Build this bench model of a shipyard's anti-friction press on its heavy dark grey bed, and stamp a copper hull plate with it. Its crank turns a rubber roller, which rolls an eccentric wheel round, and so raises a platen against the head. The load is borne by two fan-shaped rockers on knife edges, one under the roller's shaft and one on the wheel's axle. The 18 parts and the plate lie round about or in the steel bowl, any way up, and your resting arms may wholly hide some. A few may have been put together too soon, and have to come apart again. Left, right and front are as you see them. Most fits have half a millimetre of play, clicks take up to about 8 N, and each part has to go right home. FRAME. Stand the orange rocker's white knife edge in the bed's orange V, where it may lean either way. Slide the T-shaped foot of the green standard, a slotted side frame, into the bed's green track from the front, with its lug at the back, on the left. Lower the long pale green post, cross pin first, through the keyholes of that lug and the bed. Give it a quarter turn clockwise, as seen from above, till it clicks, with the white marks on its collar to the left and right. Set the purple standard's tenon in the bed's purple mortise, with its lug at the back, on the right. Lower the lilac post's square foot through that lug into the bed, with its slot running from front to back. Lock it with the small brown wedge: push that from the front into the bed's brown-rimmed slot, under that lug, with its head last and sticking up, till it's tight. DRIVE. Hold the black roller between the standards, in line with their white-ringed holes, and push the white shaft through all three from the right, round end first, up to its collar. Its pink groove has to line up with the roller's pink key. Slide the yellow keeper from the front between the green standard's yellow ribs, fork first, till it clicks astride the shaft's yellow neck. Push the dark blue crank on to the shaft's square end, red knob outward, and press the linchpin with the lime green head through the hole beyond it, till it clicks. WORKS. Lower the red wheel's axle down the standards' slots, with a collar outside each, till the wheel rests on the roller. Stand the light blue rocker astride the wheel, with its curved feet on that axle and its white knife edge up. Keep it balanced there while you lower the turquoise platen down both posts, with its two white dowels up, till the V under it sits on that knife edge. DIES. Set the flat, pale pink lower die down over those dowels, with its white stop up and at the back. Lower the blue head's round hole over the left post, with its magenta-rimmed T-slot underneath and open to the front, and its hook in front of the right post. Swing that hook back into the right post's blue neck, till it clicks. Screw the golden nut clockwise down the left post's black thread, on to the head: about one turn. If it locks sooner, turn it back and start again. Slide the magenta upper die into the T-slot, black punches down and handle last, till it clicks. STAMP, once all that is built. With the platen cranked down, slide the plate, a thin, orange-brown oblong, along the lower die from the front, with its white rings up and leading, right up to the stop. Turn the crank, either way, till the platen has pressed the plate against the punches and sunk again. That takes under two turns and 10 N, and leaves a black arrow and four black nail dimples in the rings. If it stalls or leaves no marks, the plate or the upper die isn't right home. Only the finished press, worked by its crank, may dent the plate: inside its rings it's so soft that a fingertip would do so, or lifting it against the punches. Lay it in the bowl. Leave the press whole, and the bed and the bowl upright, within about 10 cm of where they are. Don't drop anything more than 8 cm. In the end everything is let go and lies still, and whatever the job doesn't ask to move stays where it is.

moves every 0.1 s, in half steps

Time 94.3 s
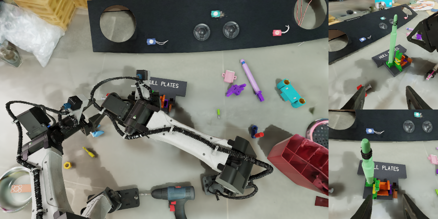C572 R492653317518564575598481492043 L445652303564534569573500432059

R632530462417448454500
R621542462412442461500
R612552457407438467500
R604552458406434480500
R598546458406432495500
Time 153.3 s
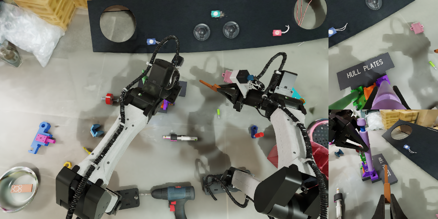C572 R548653320419536546550501587008 L509658328536573558585500448022

R495492495 L500482504
R497496496 L502484504
L504486502
L506490503
L506492503
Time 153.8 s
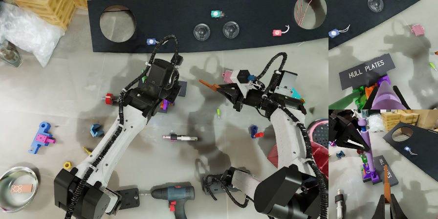C572 R548652320418534546549502587008 L508656328535572560586500449022

L504494502
L504494502
L502496500
L502496500
R500504500 L502496502
R500504500 L502496500
R502504500 L502496500
R502504500 L502496500
R502504500 L502496502
R500504500
R502504500
L504496500
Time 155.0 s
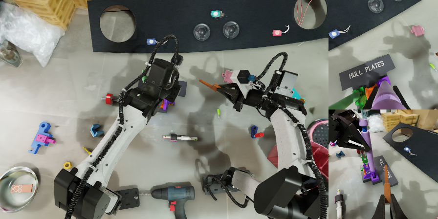C572 R548651320418534546549501587008 L508656328536572560586500449022

L506498501502502498490
L506500501
L504504500
L502506498
L502506496
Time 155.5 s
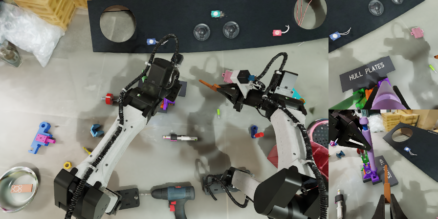C572 R548652320418534546549501587008 L509655329536570561586500449022

L502508496
L503510494
L503510494
L501510494
L501510494
L501510494
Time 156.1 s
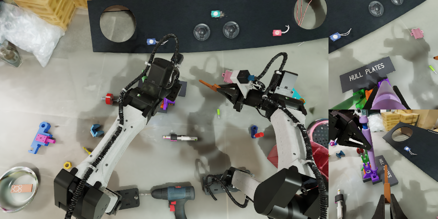C572 R548652320418535546549501587008 L509655329536570561586500449022

L501510494
L501508494
L500506496
L502502496
hold
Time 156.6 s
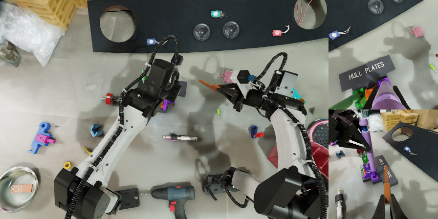C572 R548652320418535546549501587008 L509656329536571561586500449022

hold
hold
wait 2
L498502500498502500490
L498504500
L498506500
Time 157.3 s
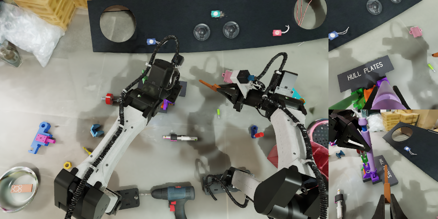C572 R548652320418535546549501587008 L509656328537571560585499448022

L496508502
L494512503
L494514503
L496514503
L496514503
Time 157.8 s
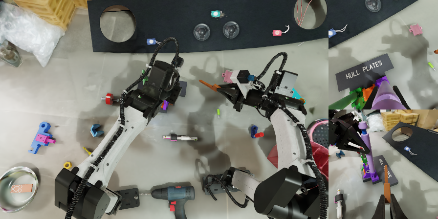C572 R548652320418535546549501587008 L509658327538571559585499448022

L495512505
L494514503500500504490
L494518503
L494520503
L492524501496500503490
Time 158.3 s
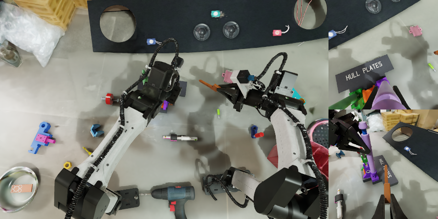C572 R548652320418535546549501587008 L509658328538570560585499447022

L492528501495500505490
L492528501495500505490
L492528499495500505490
L492528501493500505490
L492526501493500505490
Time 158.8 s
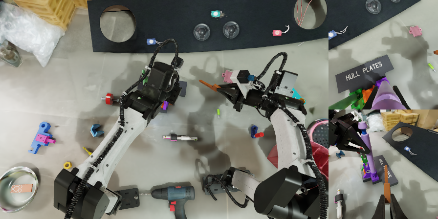C572 R548652320418535546549501587008 L509658327538570560585499447022

L492526501493500505490
L494528501493500505490
L494526499493500505490
L496526500493500505490
L496526498493500505490
L498526498493500505490
L498524498495500505490
L496524498495500505490
L496524500495500505490
L496524500495500505490
L496524500494500503490
L496522498494500503490
L496522498494498503490
L496522498494498503490
L496522498494498503490
L496522498494498503490
L496518500496498503490
L496512500
L498508500
L498502502498500502490
L498502502
L496500502
L496500503
L494502503
